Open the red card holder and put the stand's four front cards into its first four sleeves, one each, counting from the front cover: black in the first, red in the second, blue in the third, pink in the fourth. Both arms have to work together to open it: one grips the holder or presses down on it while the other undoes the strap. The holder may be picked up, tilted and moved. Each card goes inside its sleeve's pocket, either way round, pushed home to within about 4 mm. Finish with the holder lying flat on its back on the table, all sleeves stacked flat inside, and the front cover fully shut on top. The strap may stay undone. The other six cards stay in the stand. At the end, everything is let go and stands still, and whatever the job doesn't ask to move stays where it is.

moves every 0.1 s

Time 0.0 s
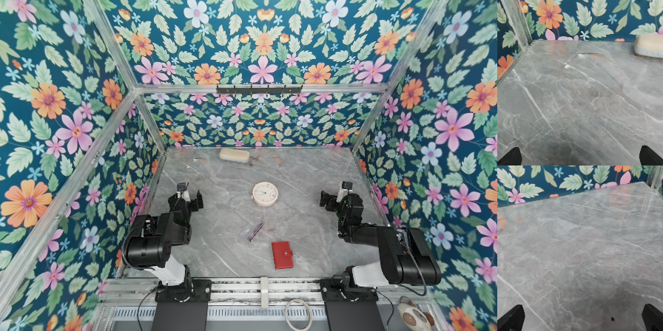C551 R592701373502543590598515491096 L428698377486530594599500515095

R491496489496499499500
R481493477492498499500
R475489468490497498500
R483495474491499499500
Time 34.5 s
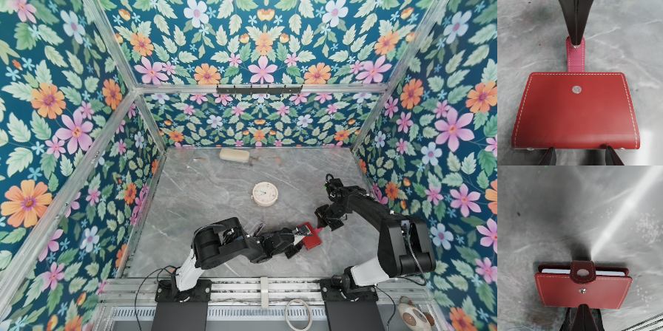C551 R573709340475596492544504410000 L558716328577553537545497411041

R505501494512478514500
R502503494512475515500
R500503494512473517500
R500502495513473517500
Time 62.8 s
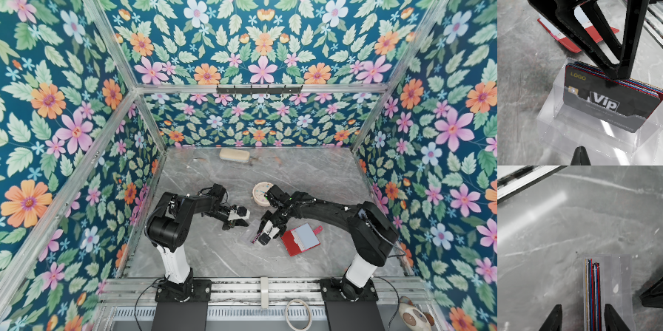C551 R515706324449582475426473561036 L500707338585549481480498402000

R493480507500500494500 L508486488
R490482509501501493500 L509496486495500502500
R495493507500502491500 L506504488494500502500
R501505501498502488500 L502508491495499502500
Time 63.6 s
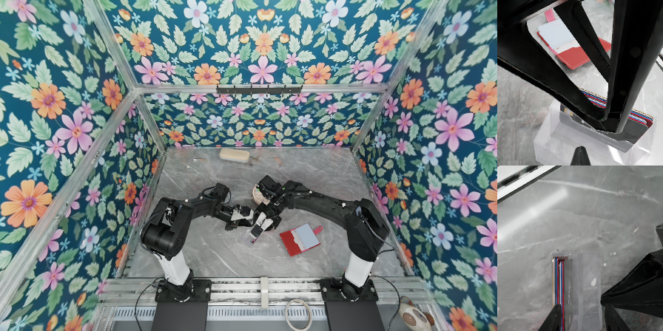C551 R510697329454585476425477562036 L503704336585548481480496402000

R504507500500502494500 L499506496
R503506500500501495500 L499506495
R503506500500501496500 L498507495
R502505501500501497500 L498506496
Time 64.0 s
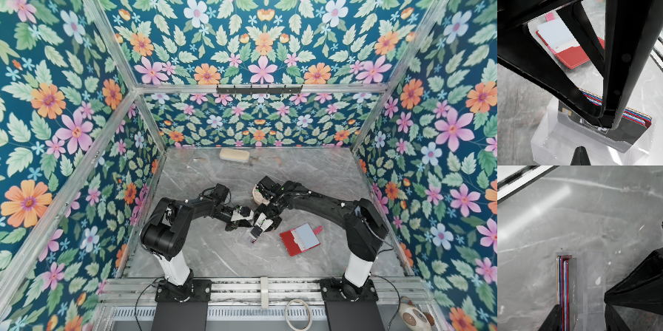C551 R511698328456587476425479562036 L503704335585548481481495402000

R501503501 L499504498
L500503499
hold
hold
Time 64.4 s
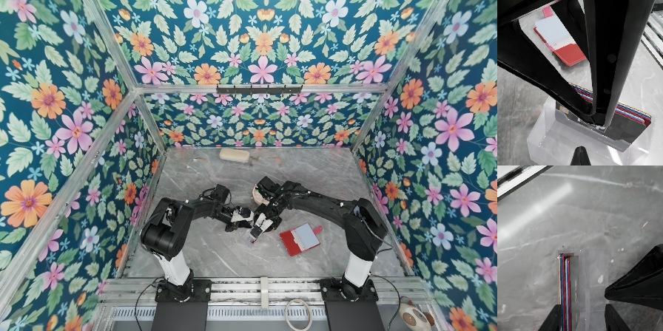C551 R511699328457587476425481563036 L503705335585550481481495402000

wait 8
R501499499 L501502500
R502499498 L502504499499501500500
R503499497 L504506499
R504499496 L504508499
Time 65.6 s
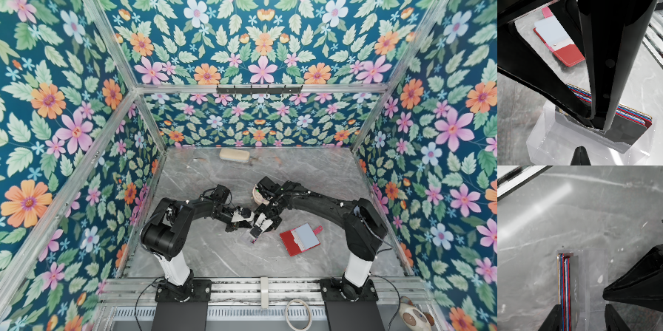C551 R511699328458587476425481563036 L504705335585549481480496402000

R504499496 L503510500
R503499496 L502512499
R503499497 L501513499
R503499497 L501513498
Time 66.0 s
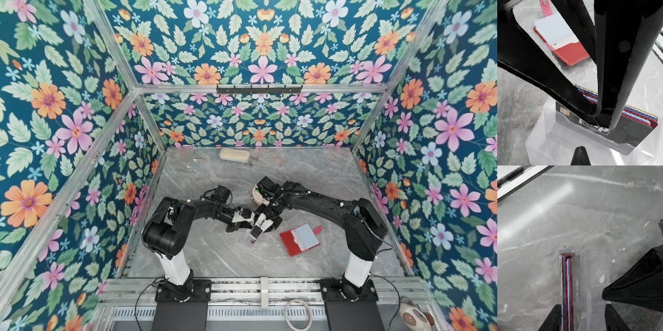C551 R511699328458587476425481563036 L504707335585549481480496402000

R503499497 L501512499
R502499497 L500512499
R502498498 L500511499
R501496499 L499511499
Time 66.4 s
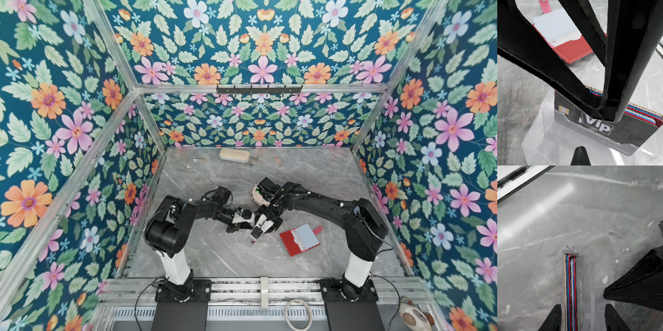C551 R512700328458588476425482563036 L504708335585549481480496402000

R500496499 L499510499
R500497499 L499508499
L499507499
L499507499
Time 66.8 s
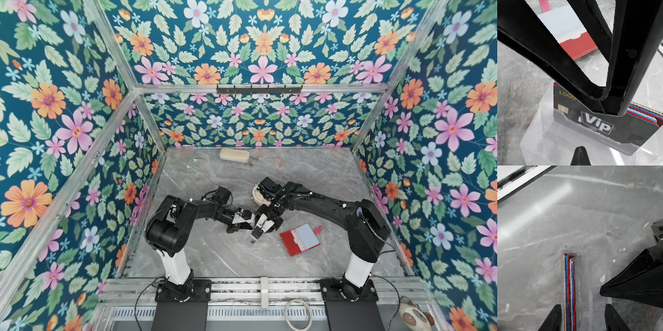C551 R512699328457587476425480563036 L504709335585549480480496402000

L499507499
L500506499
L499504500
L499504500
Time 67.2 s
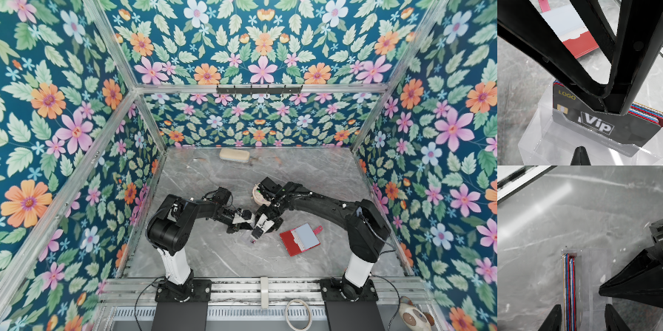C551 R512699328457587476425480563036 L504709335585548480480495402000

L499504500
L498504500
L498504500
L498504500
L498504500
L498504500
L498503500
L498503500
L498503501
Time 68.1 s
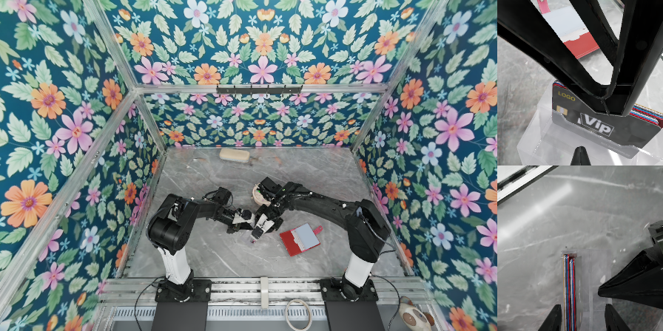C551 R512699328457587476425480563036 L505709335585548479479495402000

L497503502
L496503502
L495503502
L495503503
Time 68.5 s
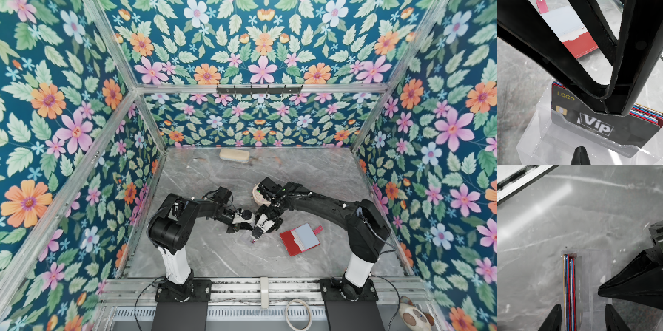C551 R512699328457587476425480563036 L504709335585548478478495403000

L494503504
L493503505
L493503506
L492503506
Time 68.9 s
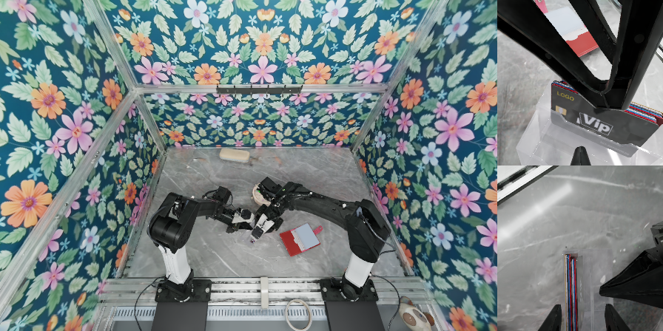C551 R512699328457587476425480563036 L504709335585547477477494403000

L493502506
L492502506
L492502507
L493503506
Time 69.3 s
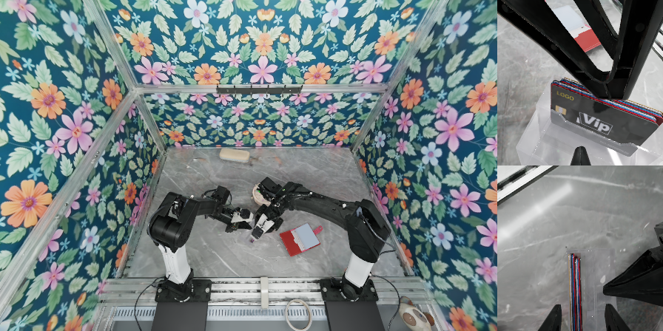C551 R512699328457587476425480563036 L503709335585547477478494403000

L494503506
L495503505
L496502505
L496502505
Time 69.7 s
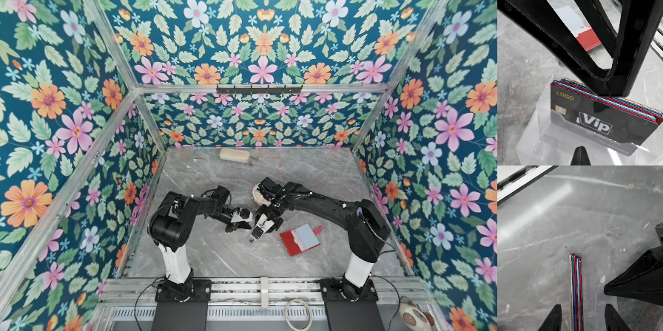C551 R512699328457587476425480563036 L503709336585547477477494403000

L496502505
L496502505
L496502504
L496502504
L497502504
L498502503
L498502503
L498502503
L498502503
L498502503
L498502502
L498502503
L498502502
L498502502
L498502502
R500507500500498503500 L498503502
R500513500500497506500 L497503502
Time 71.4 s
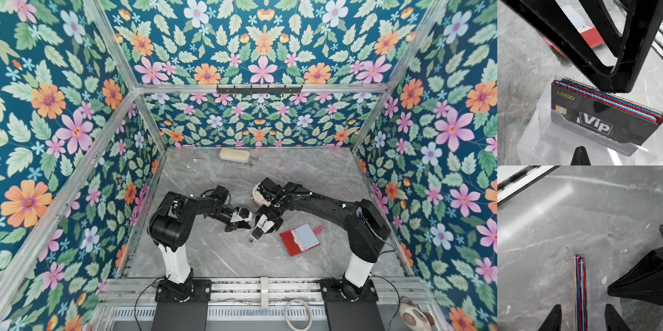C551 R512700327457587475424481562036 L502709336585547478478494403000

R499518500501496509500 L497504502
R495516504502496512500 L497504502
R493511508503497511500 L498504502
R491508510504498509500 L498504502
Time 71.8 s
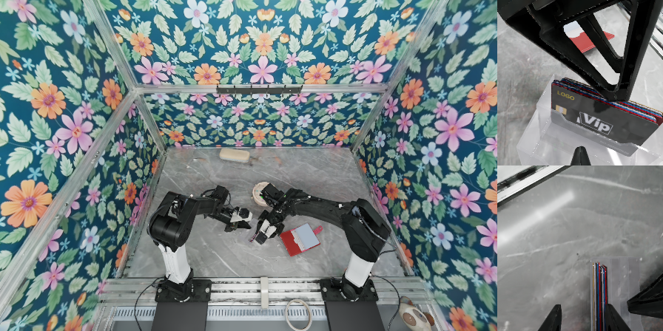C551 R513706325453584472423477560036 L502709336585547478478494403000

R491507510503499507500 L498504502
R494511508502500505500 L498504502
R496513507501500503500 L498504502
R497514506 L498504502
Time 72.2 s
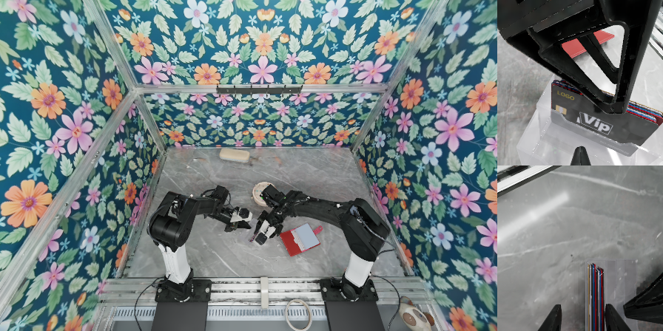C551 R512709325450582473424474559036 L502709336585547478478494403000

R497511507 L498504502
R499508505 L498504502
R501505503 L498504502
R503504502 L498504502
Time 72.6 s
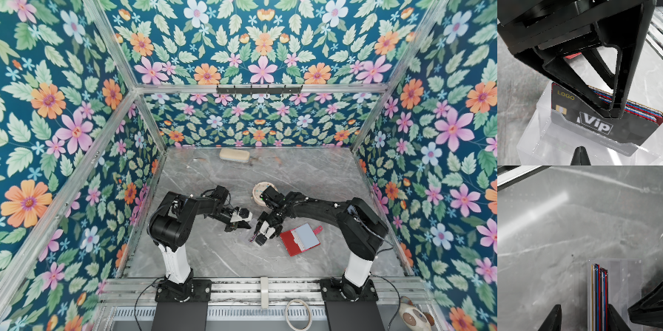C551 R512710325450582473424473559037 L502709336585547478478494403000

R504502501 L498504502
R504502501 L498504502
R505501501 L498504502
R505500501 L498504502
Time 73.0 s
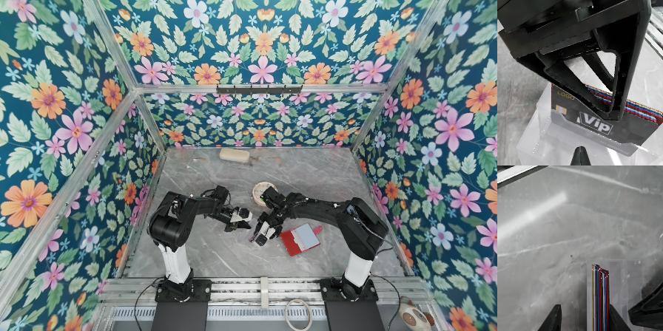C551 R512711325449582473424471558037 L502709336585547478478494403000

R505500501 L498504502
R505500501 L498504502
R505500501 L498504502
R505500501 L498504502
R504499501 L498504502
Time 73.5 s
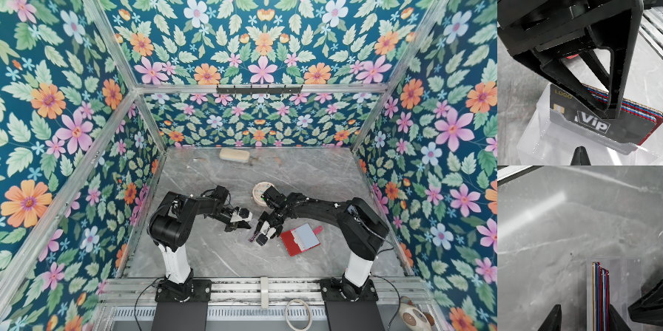C551 R512711326448581474424471559037 L502709336585547478478494403000

R502499501 L498504502
R502500500 L498504502
L498504502
L498504502
L498504502
R502499499 L498504502
R502498499 L498504502
R502497498 L498504502
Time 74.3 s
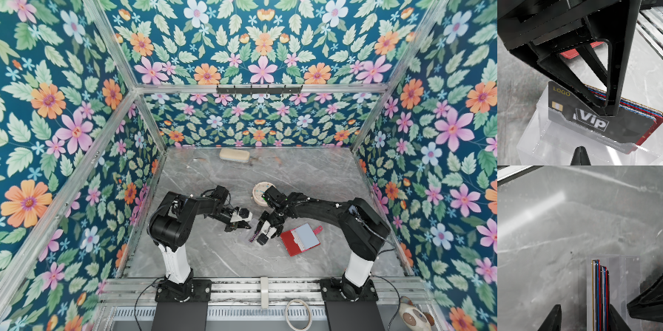C551 R513710326448581474425470559037 L502709336585547478478494403000

R502497498 L498504502
R502497498500500499495 L498504502
R502497498500500499495 L498504502
R502497498 L498504502
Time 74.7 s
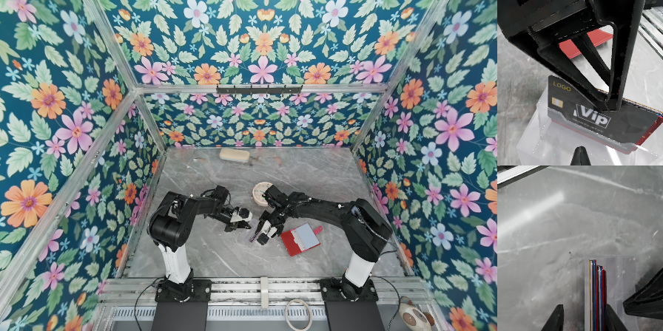C551 R513709326447581475425469558033 L502709336585547478478494403000

R503498497 L498504502
R503498497 L498504502
R504497497 L498504502
R504497497 L498504502
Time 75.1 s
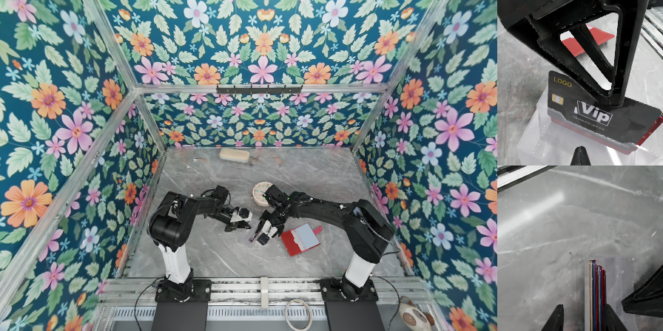C551 R513708326447581475425469558033 L502709336585547478478494403000

R504497497 L498504502
R503498498499500498495 L498504502
R502497499500500499495 L498504502
R502498499 L498504502
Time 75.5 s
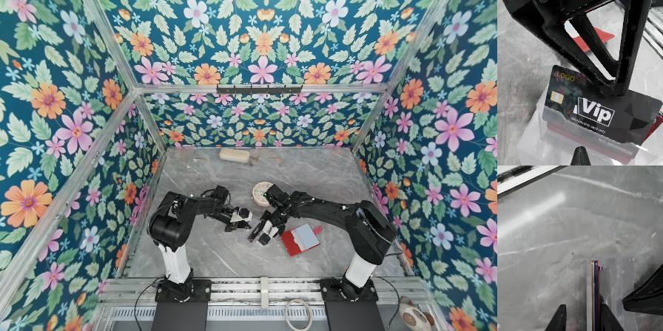C551 R514707325448581474425470558029 L502709336585547478478494403000

R502498499 L498504502
L498504502
L498504502
L498504502
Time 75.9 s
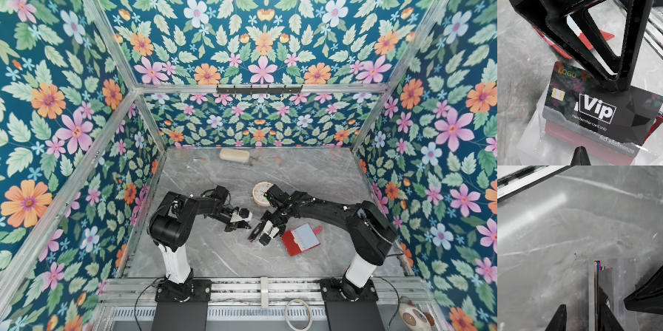C551 R514706324448581474424471558029 L502709336585547478478494403000

L498504502
L498504502
L498504502
L498504502
L498504502
L498504502
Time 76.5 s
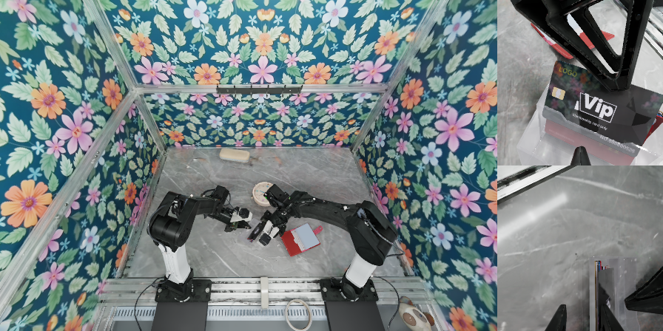C551 R515706324449582474424471559029 L502709336585547478478494403000

L498504502
L498504502
R499501502 L498504502
L498504502
R497500502502500502489 L498504502
R496499503503500504489 L498504502
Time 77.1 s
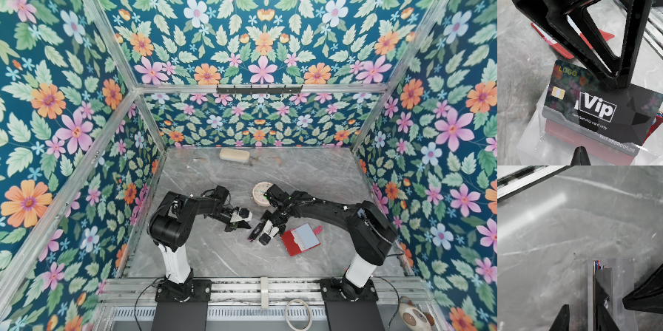C551 R514706325448581474425470558021 L502709336585547478478494403000

R496499503504500505486 L498504502
R497499502504500506491 L498504502
R497499501505500506485 L498504502
R497499501505500507490 L498504502
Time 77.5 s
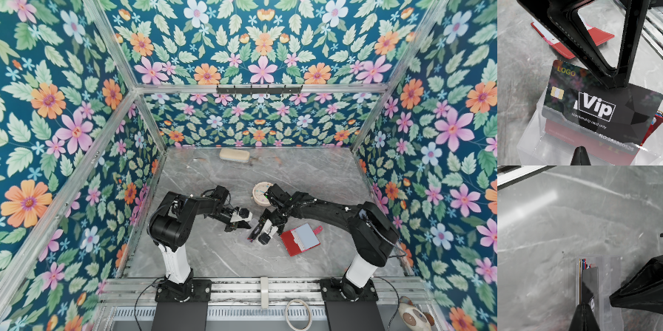C551 R512705326444580478426463557002 L502709336585547478478494403000

R498499500505500507500 L498504502
R498500499505500508500 L498504502
R497499499505500509500 L498504502
R496498500506499510499 L498504502
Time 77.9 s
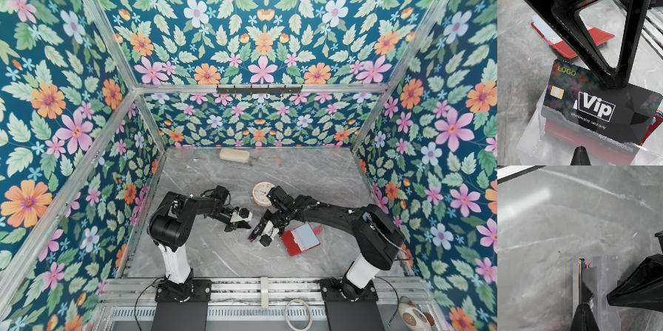C551 R513706326440578482429457556002 L502709336585547478478494403000

R496497501505499508499 L498504502
R496495501503499506499 L498504502
R497492500502499505499 L498504502
R497489499502499505499 L498504502
R499483498502499505499 L499497502
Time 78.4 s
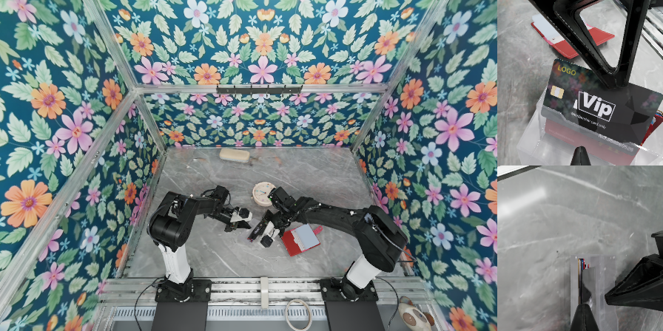C551 R513705326438577484430455555001 L502709336585547478478494403000

R501478497502499505499 L500490501
R503471496502499505499 L499485502
R503466496502499505499 L499480502
R502461497502499505499 L499476502
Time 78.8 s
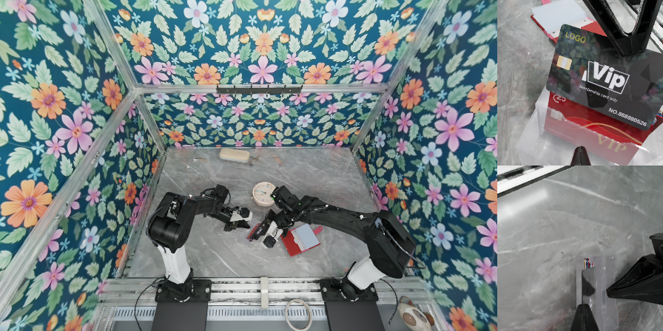C551 R515700324438577483429456555001 L501710336583552479480492402000

R500458498502499506499 L500471502502500497500
R498467500502499506499 L499468503502500495500
R497479500502499505499 L499466504503501493500
R496487500501498505499 L500465504504502491500
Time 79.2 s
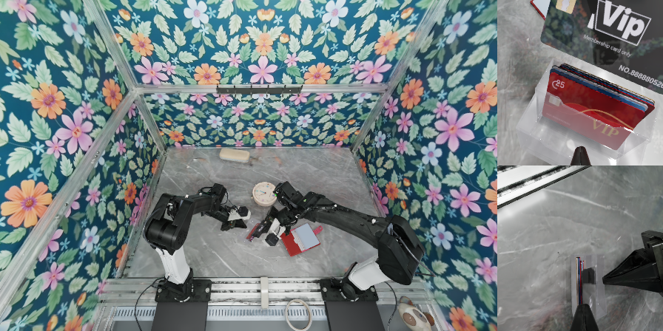C551 R516693324438577484430455555001 L498709337580556479482488402000

R495489501502498505499 L502465504504503489500
R493488502502498506499 L504465503505503488500
R492488503503499506499 L504465503505503488500
R492488503502499506499 L505465503505502488500
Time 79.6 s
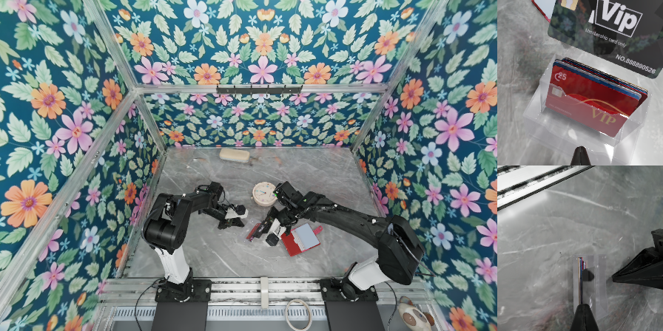C551 R516693324438577484430455555001 L495707337579557478482488402000

R493489502502499506499 L507465503505502488500
R494491502502499505499 L509466503505502488500
R496495501501499503499 L511467503505502488500
R498498501 L511468504505502488500
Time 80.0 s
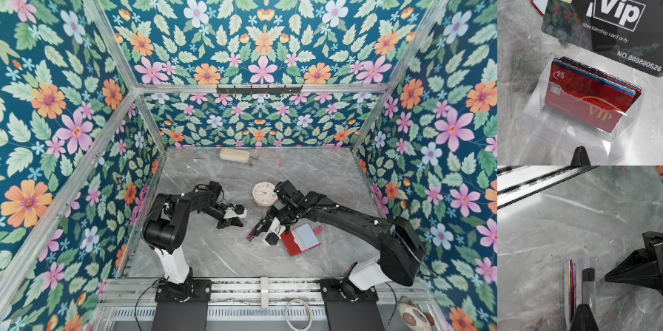C551 R515690324435574484431451554001 L494706337579557477481488403000

L511469504505501488500
L512470504505501488500
R501502500 L511472503504501488500
R501502500 L511478502502501489500
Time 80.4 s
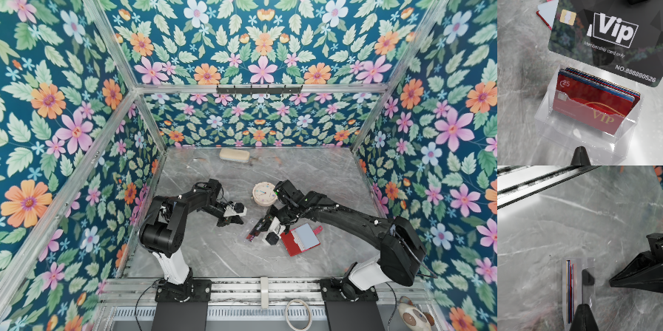C551 R515690324435574484431450553001 L495702339581555480480493402000

R501502500 L509484499500501491500
R500502499 L507490497499500493500
R500502499 L505493498499500494500
R500502499 L503496498499500496500
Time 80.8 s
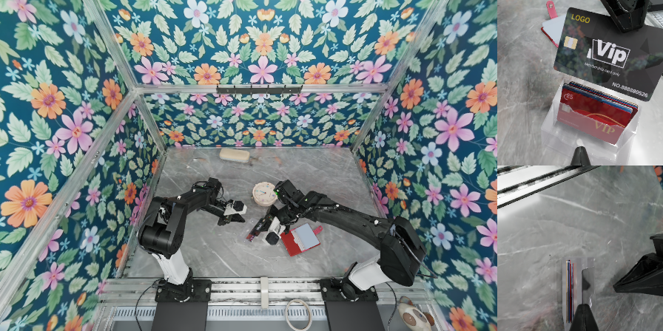C551 R515690324435574484431450553001 L496699339584550480480495402000

R500502499 L501499498
R500502499 L500502498
R501502500 L500503498
R501502500 L499503499
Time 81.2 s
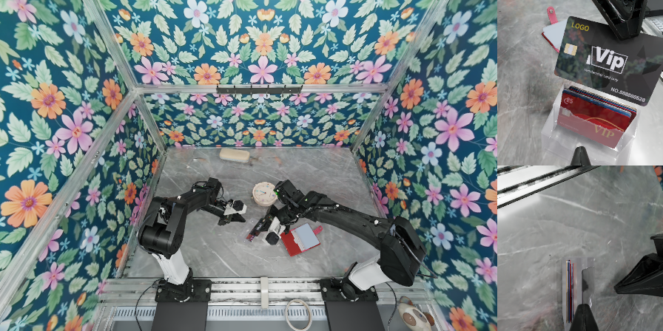C551 R515690324435574484431450553001 L496698339585549479479495402000

L499503499
L499503499
L499503498
L499503499
L499502500
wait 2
R505503502504500505499 L499496502500503502517
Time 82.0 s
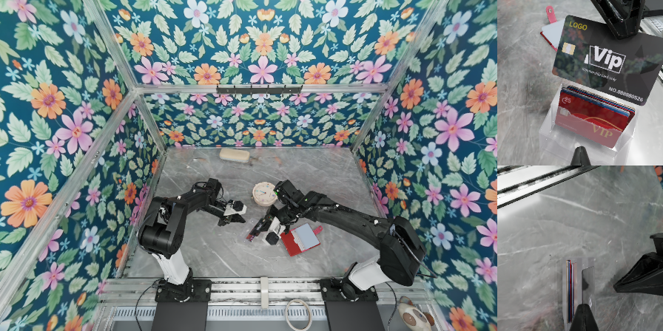C551 R515690324435574484431450553001 L496698338585549479479494402002

R509504504508499511499 L497491505501505503517
R513505505512498517499 L496486508502508504530
R512499506515497521499 L495487508502509506517
R507492508517496525499 L496491504501510507526
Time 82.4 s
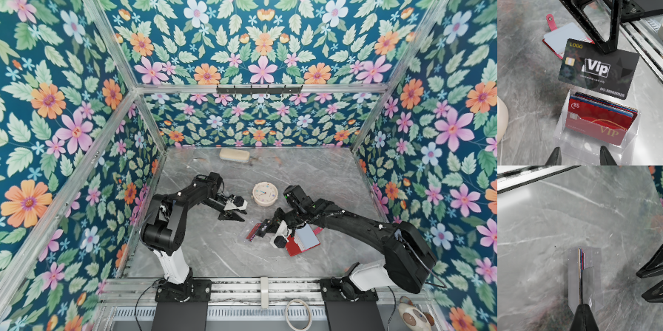C551 R521696325427568490437440550001 L497693341583550476473498404036

R505490509518495526499 L497494501500510508518
R505490508519495526499 L503497499500511508522
R505489508520495526499 L508499499500511508512
R505488507521495526499 L516502498500512509518
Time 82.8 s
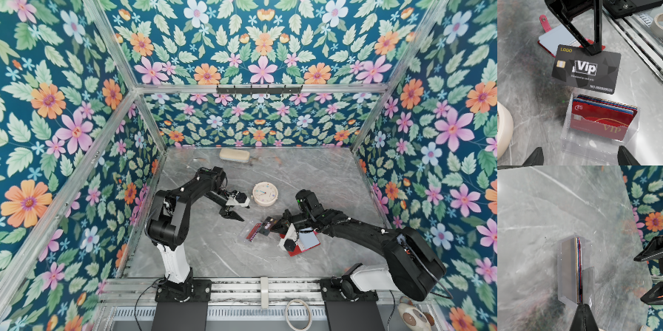C551 R524699328415553497451423541001 L499690343579554469465498406063

R505486508521495526499 L520505498500512509512
R505485507521495525499 L521506499501511509518
R504485506519495523499 L518507500501509508512
R504488504517495519499 L514507500500507508507
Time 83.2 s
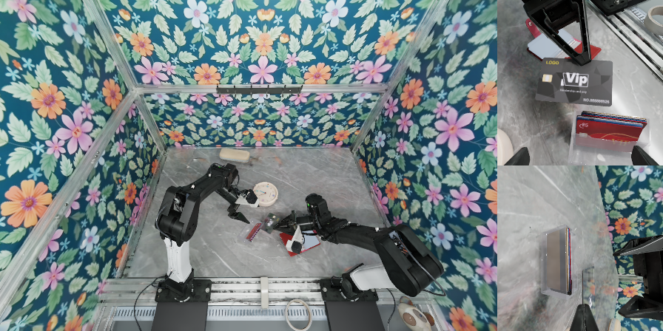C551 R527700330406535501467410529001 L506691342572558462454499411083

R501487502513495514499 L507506501499505507500
R501487501512496512499 L505506501499504506512
R502489500510497511499 L504505501499503506512
R505495499508498510499 L506505500500504506507
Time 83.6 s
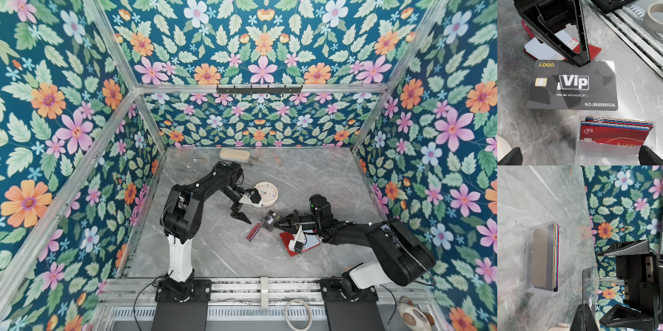C551 R527699332403525501476405519001 L509691343570559459451498413094

R505496499507498509499 L507505500500504506500
R505494499507498509500 L507505500500504506500
R504493499508498509500 L506506501500504506500
R503494498506499507499 L503506501499503505500
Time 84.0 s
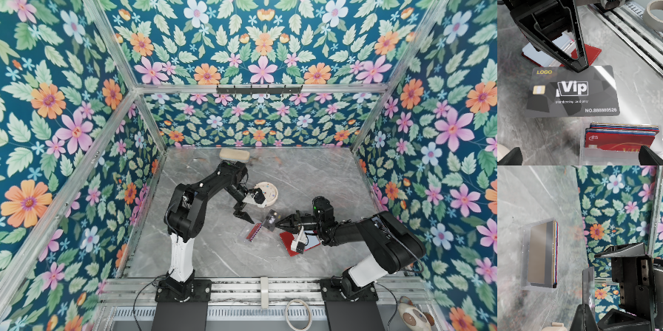C551 R528699333402518501482403515001 L512691343567561458448498415094

R502494498504499505499 L501506500499502505500
R501493498503500504500 L499505500499501504500
R502495498502500502499 L499504500500501504500
R502498497 L499504500500501504500
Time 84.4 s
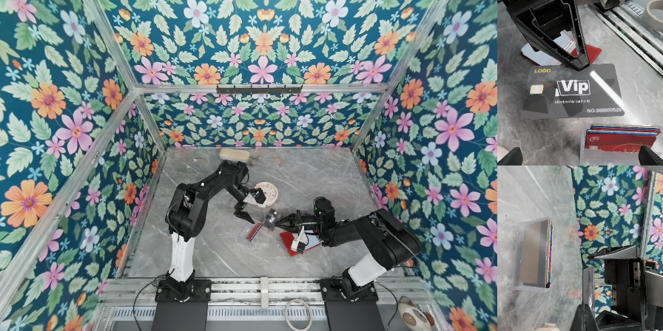C551 R528698333401515501485402512001 L512691343566561457448497415094

R502499497 L499504500500501504500
R502499497 L499504500500501503500
R501498499 L499503500
R501497500 L499502500
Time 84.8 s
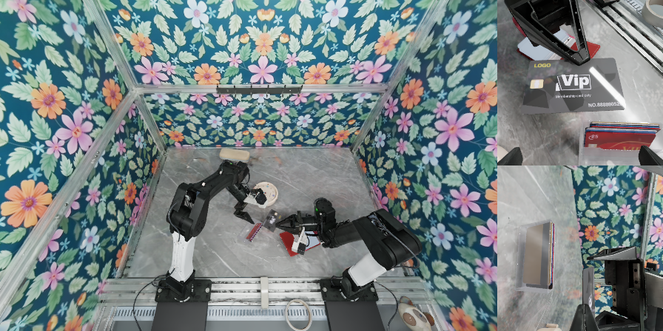C551 R528699332401515501485402512001 L512693343564563456447496415094

R500497500
R500498500
hold
hold
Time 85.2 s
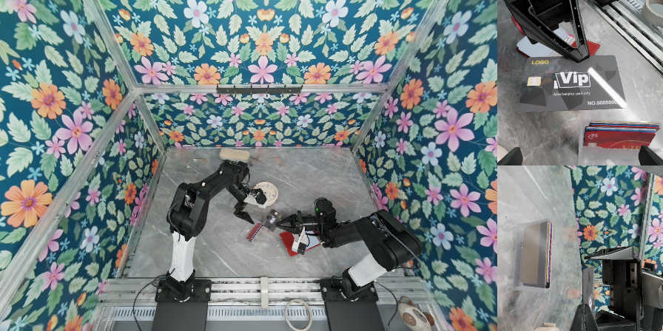C551 R529698333401515501486402511001 L512693343564563456447495415094

hold
L503498499501499502500
L506496498503498504500
L509494497505497505500
L510491499507496505500
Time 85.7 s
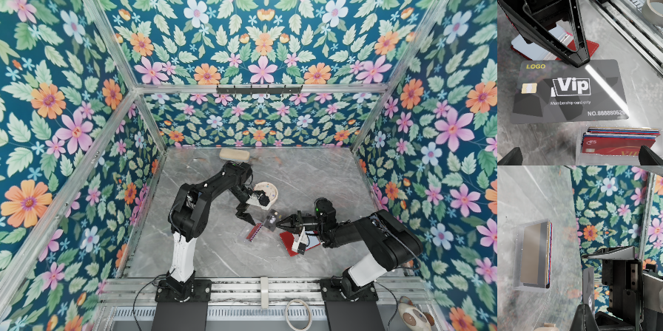C551 R529698333401515501486402511001 L514694341561566456447492415094

L509487500509495505500
L507484501510494505500
L504486501508495503500
L501490502506496502500
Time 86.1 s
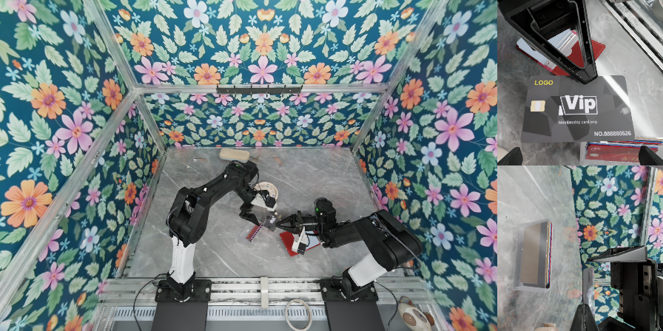C551 R529698333401515501486402511001 L517691340558572462450495413094

L498494502504497501500
L497495502504498500500
L498494502504499499500
L499494501503499498500
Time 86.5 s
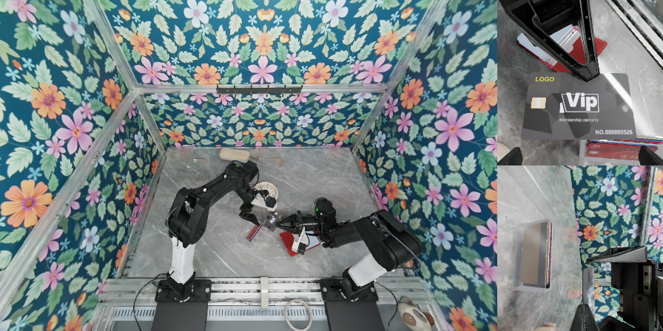C551 R529698333401515501486402511001 L517692341558573463451495413094

L499493501503499498500
L499494501
L500496501
hold
